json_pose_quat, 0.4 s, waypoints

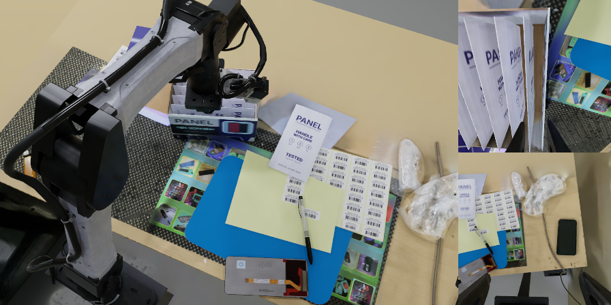R 274 -271 307, 48 1 -88, 2 -100 0, 92. L 389 227 119, 6 1 -100, -89 -45 -5, 20. Camera 69 -6 780, 35 20 -92, 50 -87 0
{"right": {"position": [0.274, -0.271, 0.307], "rotation": [0.002, -0.969, -0.007, -0.245], "gripper": 0.092}, "left": {"position": [0.389, 0.227, 0.119], "rotation": [0.018, -0.850, 0.526, -0.023], "gripper": 0.020}}

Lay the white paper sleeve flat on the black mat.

{"left": {"position": [0.398, 0.226, 0.120], "rotation": [0.024, -0.845, 0.534, -0.030], "gripper": 0.019}}
